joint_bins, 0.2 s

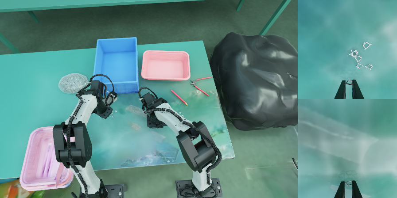R joints 29 115 80 -56 0 30, 315 -57 26, -1 -2 -100, -1 -100 2, 10. L joints -1 118 87 -57 0 36, 396 226 34, 4 0 -100, -59 -81 -2, 10. Camera 47 -16 899, 44 -1 -90, -6 -100 -2

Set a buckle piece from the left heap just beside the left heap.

128 128 125 133 128 114 20 131 138 138 123 127 154 17
